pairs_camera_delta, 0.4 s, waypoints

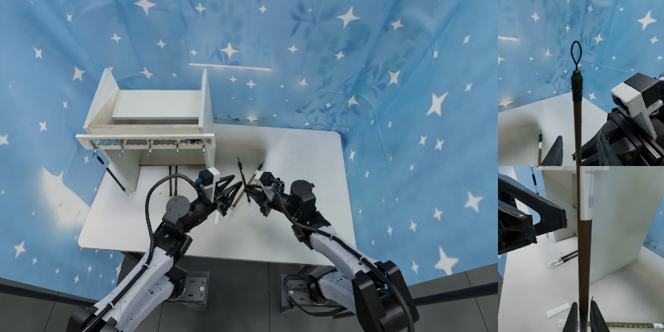R -2 73 833, -86 -32 39, 49 -73 48, 10. L -41 45 765, 75 -58 33, 65 54 -53, 30. Camera 947, 2 -53 -85

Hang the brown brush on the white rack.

R: position x=+0 y=+0 z=+0 rotation rx=-0.1 ry=+0.1 rz=+0.1 grip=-10 | L: position x=+17 y=-15 z=+13 rotation rx=+0.1 ry=-0.7 rz=-0.9 grip=+1
